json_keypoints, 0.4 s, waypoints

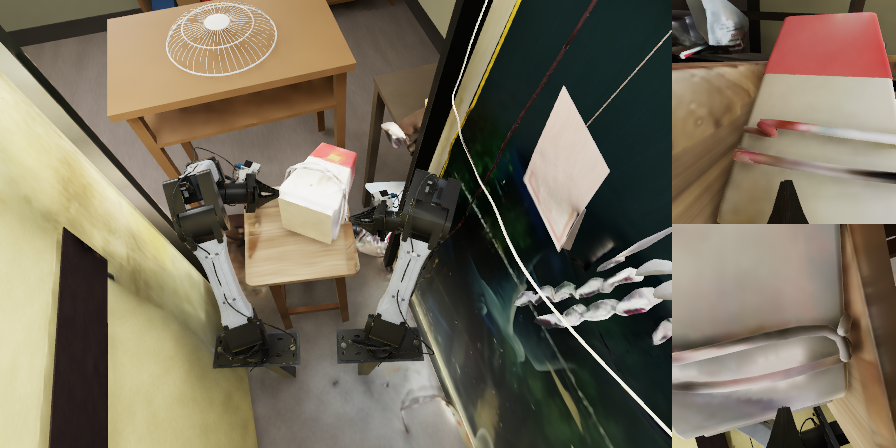R 322 -103 62, 19 97 -15, -28 -9 -96, 0. L 413 109 64, 16 -94 -30, 13 -28 95, 0. Camera -133 -47 913, 46 -1 -89, -3 -100 -1
{"right": {"points": [299.4, -219.2, 80.1, 324.4, -101.6, 71.9, 318.9, -103.5, 52.7]}, "left": {"points": [393.8, 222.0, 99.6, 414.1, 106.3, 73.4, 411.5, 111.8, 54.4]}}

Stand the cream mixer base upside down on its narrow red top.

{"right": {"points": [295.5, -223.0, 74.7, 322.6, -105.9, 67.5, 316.9, -107.4, 48.4]}, "left": {"points": [387.7, 219.5, 98.0, 407.6, 103.8, 71.4, 405.2, 109.5, 52.4]}}
